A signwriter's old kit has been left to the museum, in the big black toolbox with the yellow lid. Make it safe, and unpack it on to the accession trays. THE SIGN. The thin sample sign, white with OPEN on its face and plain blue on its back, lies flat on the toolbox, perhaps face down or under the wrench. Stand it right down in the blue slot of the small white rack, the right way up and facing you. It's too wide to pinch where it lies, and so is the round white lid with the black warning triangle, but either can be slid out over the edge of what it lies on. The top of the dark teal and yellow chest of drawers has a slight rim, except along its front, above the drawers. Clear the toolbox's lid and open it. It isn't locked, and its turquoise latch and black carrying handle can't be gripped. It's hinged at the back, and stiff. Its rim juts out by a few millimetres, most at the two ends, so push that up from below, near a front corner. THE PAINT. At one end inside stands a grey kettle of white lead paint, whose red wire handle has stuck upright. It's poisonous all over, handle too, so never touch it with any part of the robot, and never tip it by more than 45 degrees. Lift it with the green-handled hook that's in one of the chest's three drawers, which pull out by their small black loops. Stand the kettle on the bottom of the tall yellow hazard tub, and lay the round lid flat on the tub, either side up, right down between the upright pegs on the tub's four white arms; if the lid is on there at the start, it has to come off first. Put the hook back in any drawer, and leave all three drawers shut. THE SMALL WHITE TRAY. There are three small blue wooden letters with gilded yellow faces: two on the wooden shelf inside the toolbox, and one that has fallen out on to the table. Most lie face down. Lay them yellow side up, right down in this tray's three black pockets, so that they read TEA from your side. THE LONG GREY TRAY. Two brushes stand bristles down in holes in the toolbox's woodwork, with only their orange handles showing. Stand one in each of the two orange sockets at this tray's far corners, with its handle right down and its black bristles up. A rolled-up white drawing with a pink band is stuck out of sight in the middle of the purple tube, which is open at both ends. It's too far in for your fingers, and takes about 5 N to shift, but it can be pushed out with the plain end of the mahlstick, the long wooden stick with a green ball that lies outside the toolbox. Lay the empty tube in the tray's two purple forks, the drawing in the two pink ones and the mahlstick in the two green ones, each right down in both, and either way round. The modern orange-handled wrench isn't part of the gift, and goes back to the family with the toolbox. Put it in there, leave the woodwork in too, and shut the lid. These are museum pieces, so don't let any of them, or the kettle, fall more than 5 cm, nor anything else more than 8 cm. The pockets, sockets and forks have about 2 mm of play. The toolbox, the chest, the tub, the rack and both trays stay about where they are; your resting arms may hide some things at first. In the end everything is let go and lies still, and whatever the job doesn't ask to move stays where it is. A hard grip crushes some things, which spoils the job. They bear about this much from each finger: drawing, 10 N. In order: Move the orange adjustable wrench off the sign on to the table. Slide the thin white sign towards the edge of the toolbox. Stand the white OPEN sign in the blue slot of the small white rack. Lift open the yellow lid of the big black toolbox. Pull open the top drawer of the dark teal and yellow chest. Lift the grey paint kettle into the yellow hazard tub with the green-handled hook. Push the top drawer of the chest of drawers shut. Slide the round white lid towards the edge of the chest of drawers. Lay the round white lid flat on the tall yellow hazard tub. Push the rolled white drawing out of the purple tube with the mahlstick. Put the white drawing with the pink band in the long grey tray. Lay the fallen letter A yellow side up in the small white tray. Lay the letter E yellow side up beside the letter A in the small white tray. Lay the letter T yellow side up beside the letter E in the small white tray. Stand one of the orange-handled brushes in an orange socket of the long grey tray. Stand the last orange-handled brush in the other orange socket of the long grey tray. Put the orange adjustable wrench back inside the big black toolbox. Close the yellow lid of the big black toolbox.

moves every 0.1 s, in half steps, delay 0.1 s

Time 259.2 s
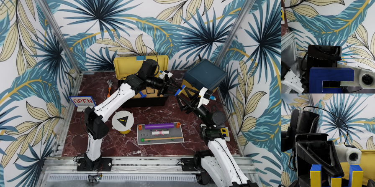C556 R545649353433471568564523573078 L544651354594525477528405513035

R506520491494496499500
R508520490494496501500
R509520492494496501500
R503516493494496501500
R497510495496494501500
